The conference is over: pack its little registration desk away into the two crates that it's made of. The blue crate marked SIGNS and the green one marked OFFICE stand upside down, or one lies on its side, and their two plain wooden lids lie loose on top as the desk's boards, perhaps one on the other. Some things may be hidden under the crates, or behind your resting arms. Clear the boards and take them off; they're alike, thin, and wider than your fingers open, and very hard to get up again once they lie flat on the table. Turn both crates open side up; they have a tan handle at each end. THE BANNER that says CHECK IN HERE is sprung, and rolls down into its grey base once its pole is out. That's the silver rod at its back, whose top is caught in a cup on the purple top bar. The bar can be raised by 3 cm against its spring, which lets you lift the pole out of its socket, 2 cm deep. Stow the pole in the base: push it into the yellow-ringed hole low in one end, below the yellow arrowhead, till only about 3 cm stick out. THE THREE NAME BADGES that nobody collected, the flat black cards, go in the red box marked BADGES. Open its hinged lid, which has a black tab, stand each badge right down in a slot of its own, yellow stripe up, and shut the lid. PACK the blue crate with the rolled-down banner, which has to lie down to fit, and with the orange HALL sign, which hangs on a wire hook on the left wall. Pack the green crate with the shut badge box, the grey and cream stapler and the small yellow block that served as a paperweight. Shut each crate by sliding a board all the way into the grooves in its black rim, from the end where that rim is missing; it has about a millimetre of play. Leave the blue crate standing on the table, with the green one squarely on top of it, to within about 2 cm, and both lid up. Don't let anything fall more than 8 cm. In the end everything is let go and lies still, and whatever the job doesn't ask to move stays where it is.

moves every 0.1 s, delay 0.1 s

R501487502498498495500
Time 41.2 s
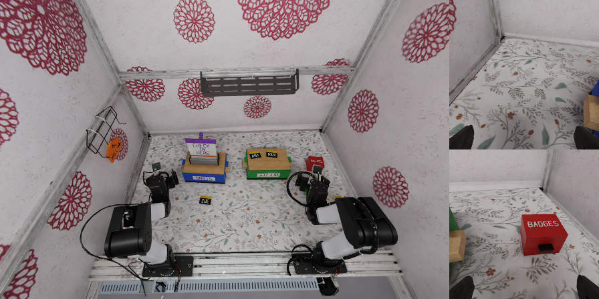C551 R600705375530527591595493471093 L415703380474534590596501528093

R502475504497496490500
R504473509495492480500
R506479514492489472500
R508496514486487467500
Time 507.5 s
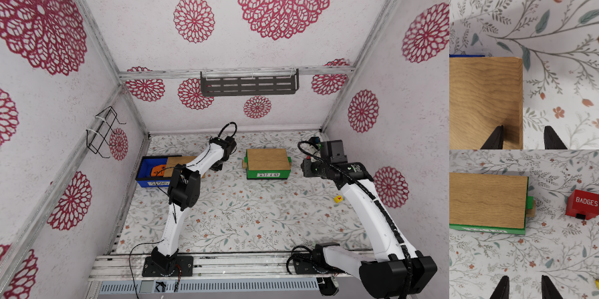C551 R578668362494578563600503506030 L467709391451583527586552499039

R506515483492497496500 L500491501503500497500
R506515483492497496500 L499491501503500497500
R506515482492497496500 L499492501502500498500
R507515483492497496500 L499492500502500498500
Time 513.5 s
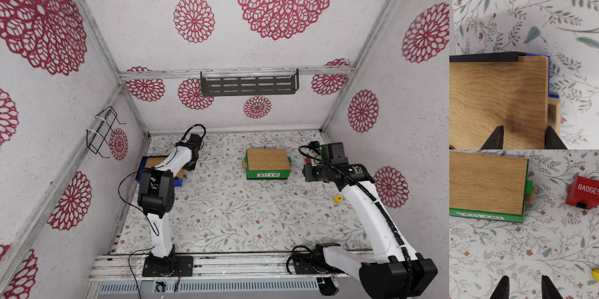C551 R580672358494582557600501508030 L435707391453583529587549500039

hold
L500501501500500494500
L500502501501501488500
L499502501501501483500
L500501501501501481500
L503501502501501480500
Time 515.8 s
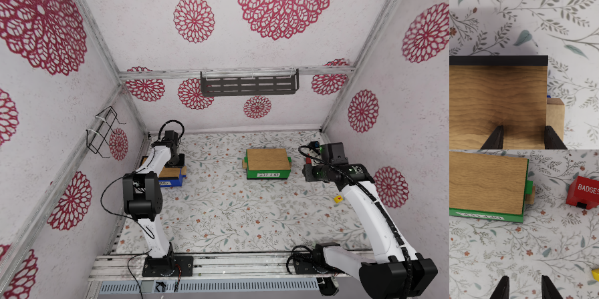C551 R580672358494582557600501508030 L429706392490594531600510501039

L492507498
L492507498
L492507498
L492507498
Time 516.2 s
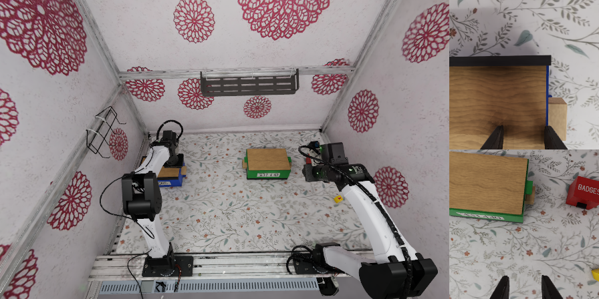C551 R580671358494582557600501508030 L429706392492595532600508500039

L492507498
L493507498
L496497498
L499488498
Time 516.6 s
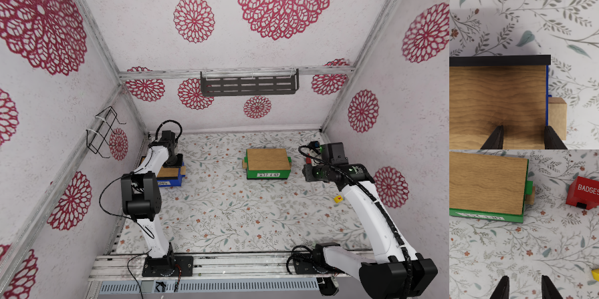C551 R580671358494582557600501508030 L428706392492594532600508500039

L502478498
L503470498
L504476500
L508486499
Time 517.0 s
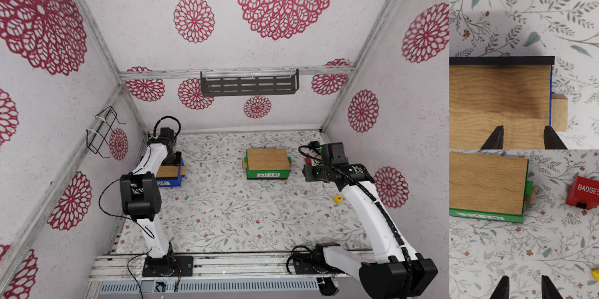C551 R580671358494582557600501508030 L426700392489595531599511501039

L509493498
L510494500
L510493502
L510492503502501498500
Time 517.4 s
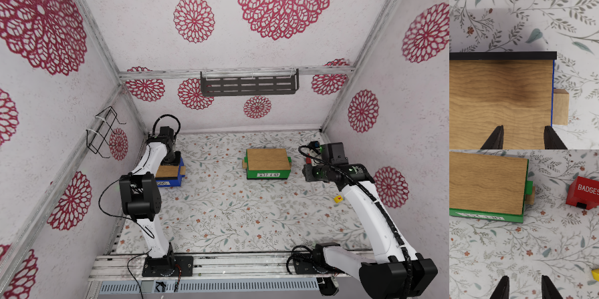C551 R580671358494582557600501508030 L426700391489595528599512501039

L509493503502501498500
L509494503502501498500
L509494503502501498500
L509494503502501498500
L509494503502501498500
L509494503502501498500
L507494503
L506494503
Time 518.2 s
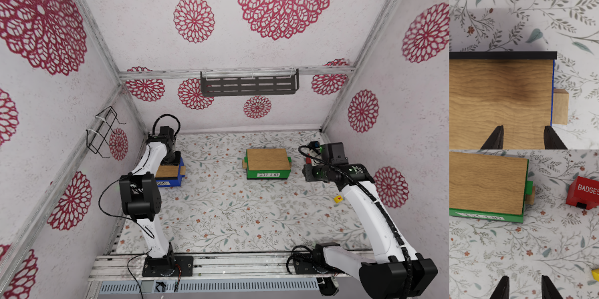C551 R580671358494582557600501508030 L426700391489595529599511501039

L505494503
L504496502
L504496501
L504497501
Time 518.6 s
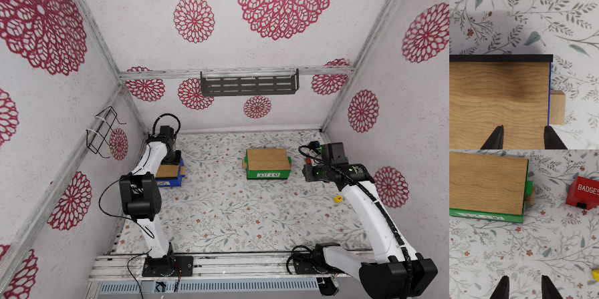C551 R580671358494582557600501508030 L427699392489595529599511501039

L504497501
L504497501
L504497501
L504497501
L503497501
L502497500
L501498500
hold
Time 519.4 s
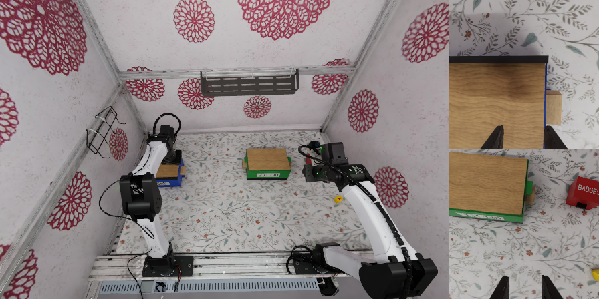C551 R580671358494582557600501508030 L427699392490595530600510501039

hold
R499508513497501501500
R498515526495501502500
R497521536493502503500
R497516530495502503500
R497512531497503504500
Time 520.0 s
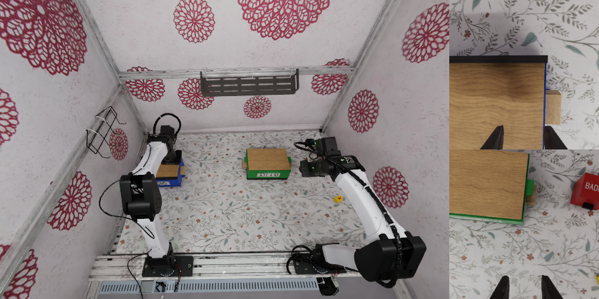C551 R579678366494587549600503508030 L427699392490595530600510501039

R497511535497503504500
R497515541495504505500
R497515532496504504500
R497516530495504504500
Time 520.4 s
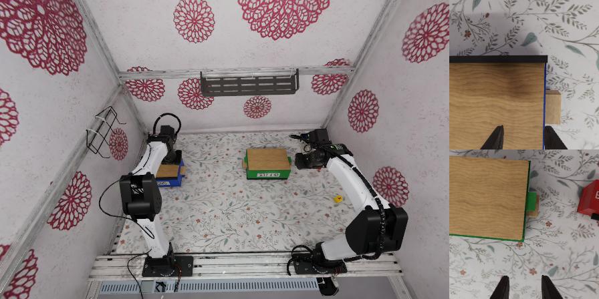C551 R578683377492590544600506506030 L427699392490595530600510501039

R497515531495504505500
R496516537494504505500
R497518527493504504500
R497517520493503504500
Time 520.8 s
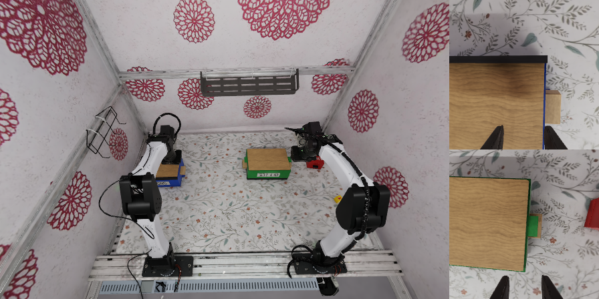C551 R577688389490591540600509503030 L427698392490595530600510501039

R498514515493503504500
R498512515494503503500
R499514512494503503500
R499513507494503503500
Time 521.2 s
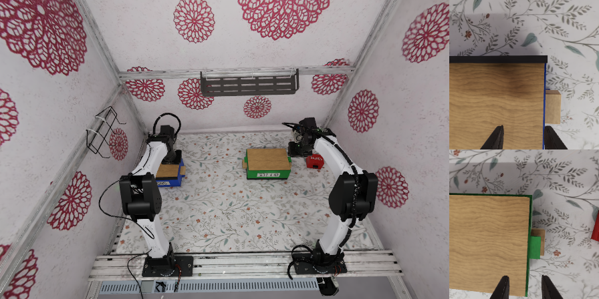C551 R577691396489592537599511502030 L427698392490595530600510501039

R499512505494503502500
R499510504495503502500
R499510504495503502500
R499511503495502502500
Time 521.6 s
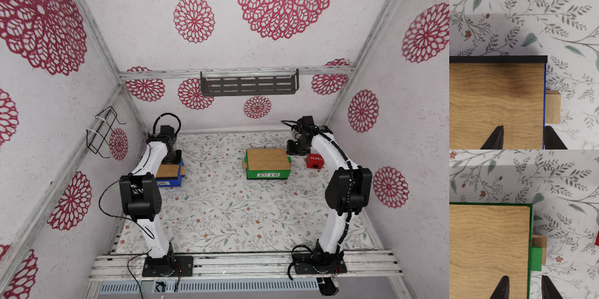C551 R576692398488593535599512501030 L427698392490595530600510501039

R499511503495502502500
R499510501495502502500
R500508499496502501500
R500506497496502501500
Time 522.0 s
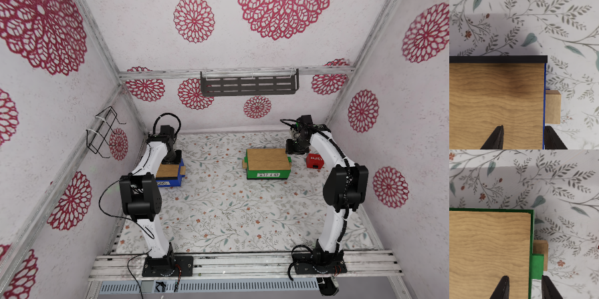C551 R576694400487593534599513500030 L427698392490595530600510501039

R500506496496502501500
R500506497497502501500
R500507497497502501500
R500508497497502501500
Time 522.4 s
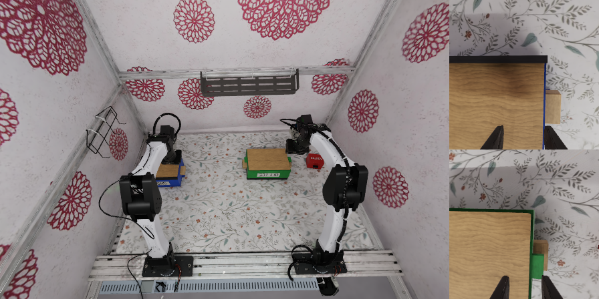C551 R576693400487593533599513500030 L427698392490595530600510501039

R500508497497502501500
R500508497497502501500
R500508497497502501500
R500508497497502501500
R500507497497502501500
R500507497497501501500
R500505497
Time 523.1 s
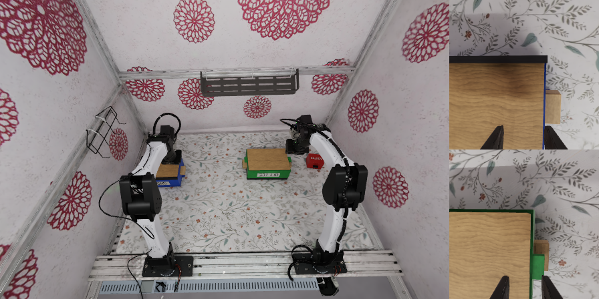C551 R576694400487594532599514499030 L427698392490595530600510501039

R500504497
R501503497
R501502497
R501502497
R500503497
R500502497
R500502497
R500502497
R500502497
R500502497
R500502498
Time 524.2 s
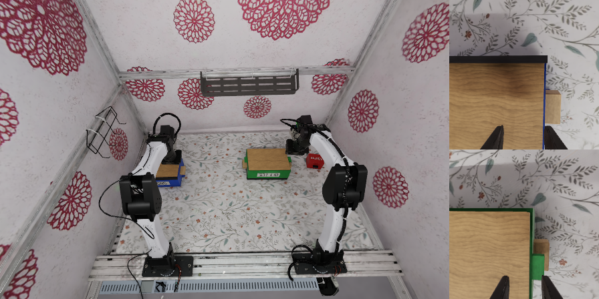C551 R576695400487594532599515498030 L427698392490595530600510501039

R500502498
R500502499
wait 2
R500509499
R500515499
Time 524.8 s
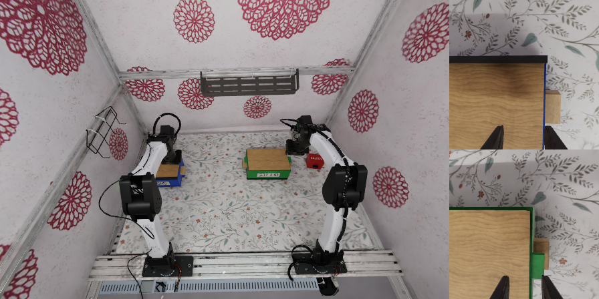C551 R576695400487594531599515498030 L427698392490595530600510501039

R500518499
R500511502
R500506505
R500505506503500500500
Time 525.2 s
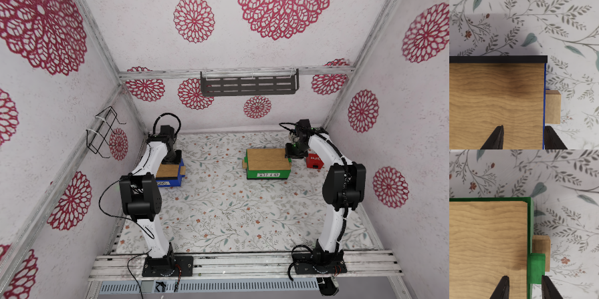C551 R576700398487595529599514498030 L427698392490595530600510501039

R500507505
R500506504
R500506504
R500507504
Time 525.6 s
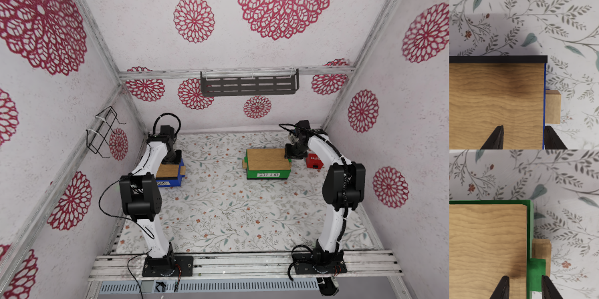C551 R576702399487595530599514498030 L427698392490595530600510501039

R500509503
R500506503
R500505503
R500505502
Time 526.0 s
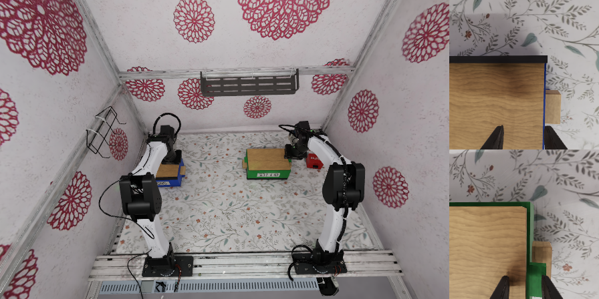C551 R576703399486594530599515498030 L427698392490595530600510501039

R500505501
R500505501
R500505501
R501505501
R501505501
R500505501
R500505501
R501505501
R500505501
R500505501
R500505501
R500505501
R501505501
R494505500
R486505500
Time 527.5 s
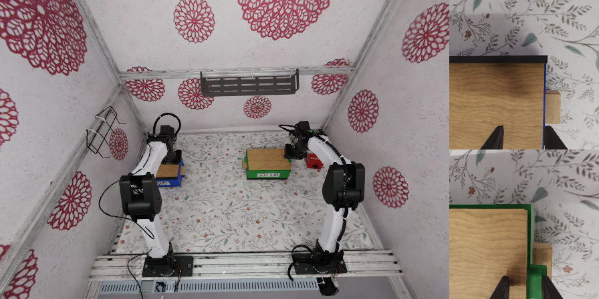C551 R576703400486594531599515498030 L427698392490595530600510501039

R482505500
R476504499
R472504498
R473505498
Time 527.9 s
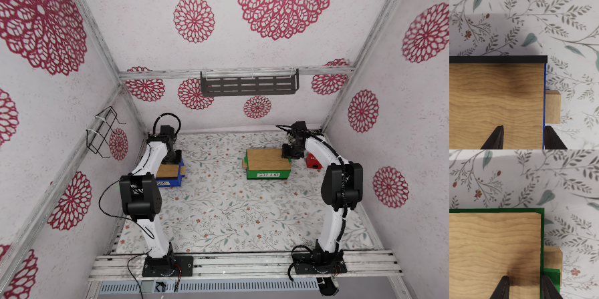C551 R571703400487594533599515497030 L427698392490595530600510501039

R473505497
R472505498
R470505497
R470505498
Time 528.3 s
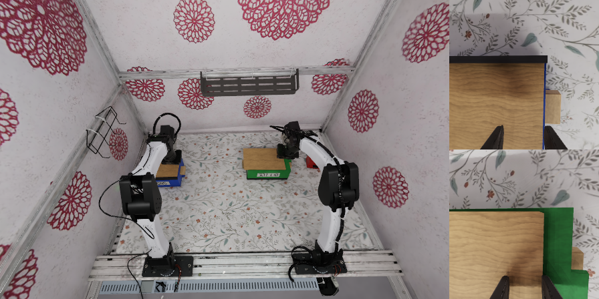C551 R565703400488594533599514497030 L427698392490595530600510501039

R477505497
R484504497
R491505496
R492505497
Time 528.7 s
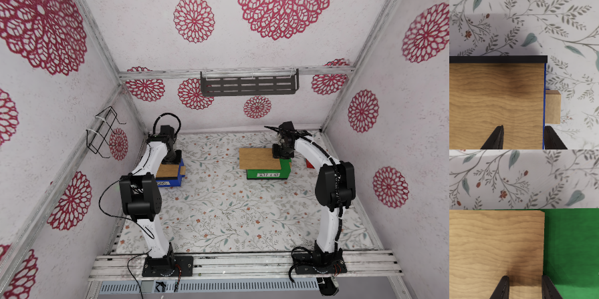C551 R561703401488593533599514497030 L427698392490595530600510501039

R493497496
R495489496
R496482496
R497475496
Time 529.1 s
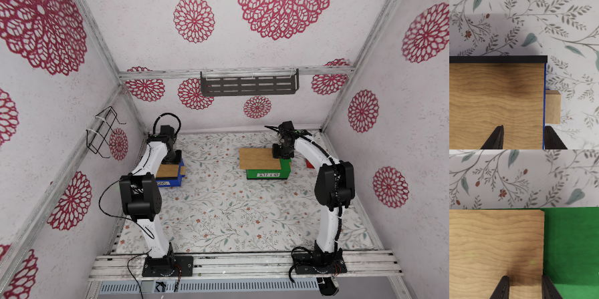C551 R561702400488594531599514496030 L427698392490595530600510501039

R497478498
R497485498
R498492497
R498493498
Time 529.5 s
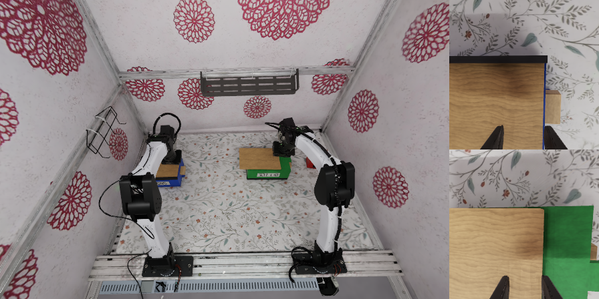C551 R561698400488595530599514496030 L427698392490595530600510501039

R497492500
R497492500
R497492501
R497492501
R497492501
R497492501
R497492501
R497492501
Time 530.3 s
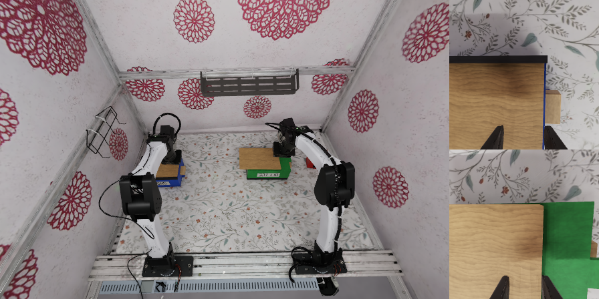C551 R561698399488595530599514496030 L427698392490595530600510501039

R497493501
R498495500
R498497500
R498496500
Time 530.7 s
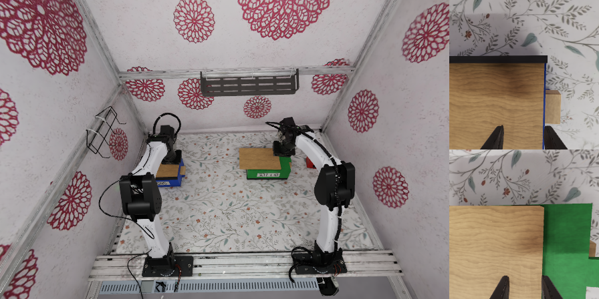C551 R561697400488595530599514496030 L427698392490595530600510501039

R498496500
R498496500
R498497500
R498497501
R498497501
R498497501
R498497500
R498498500
R498498500
R499498500
R499498500
R503482484 L492492480503495499500
R507466467 L484483461506490499500
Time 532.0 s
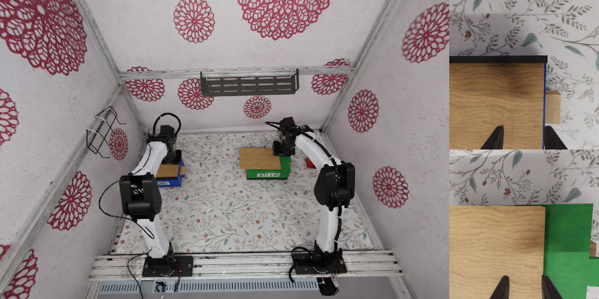C551 R561697399488595530599514496030 L427699391490595530600510501039

R507455455502501502500 L477475444508486499500
R507448449504503504500 L472467444512484499500
R499458456507509509500 L470470447513483500500
R492474463508514513500 L471477446511483500500
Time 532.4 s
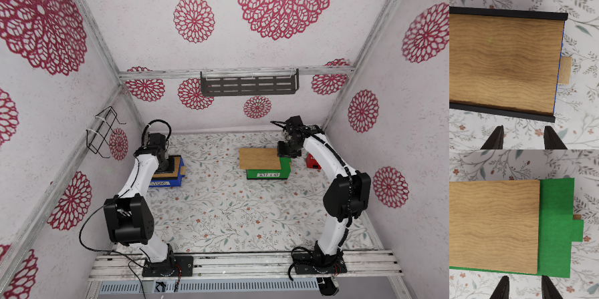C551 R563682386485592535598517496030 L421688371487591538599508515039

R482490474511520519500 L472481445509483499500
R475495485515524524500 L472481445508483499500
R471492493520527528500 L473481442507483499500
R470486500523529530500 L476483440506484498500
